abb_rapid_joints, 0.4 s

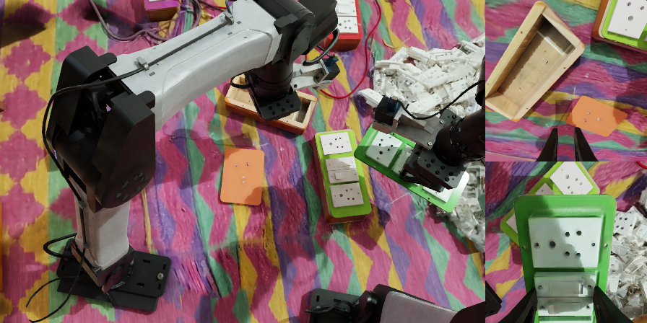R joints -9 84 70 -74 -8 -76, 255 -245 147, 6 14 -99, 92 -39 0, 56. L joints -35 115 99 -72 1 23, 319 4 116, 2 -3 -100, -85 -52 0, 18. Camera 12 -6 704, 32 6 -94, 19 -98 0
T_ROB_R: MoveAbsJ [-9.4,84.2,69.6,-73.6,-8.3,-76.0], vmax, fine, tool0;
T_ROB_R: g_MoveTo 56.3;
T_ROB_L: MoveAbsJ [-35.2,114.8,98.8,-72.2,0.7,23.4], vmax, fine, tool0;
T_ROB_L: g_MoveTo 18.2;

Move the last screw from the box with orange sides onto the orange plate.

T_ROB_R: g_MoveTo 49.2;
T_ROB_L: MoveAbsJ [-33.4,135.1,125.2,-82.9,0.9,62.7], vmax, fine, tool0;
T_ROB_L: g_MoveTo 19.3;
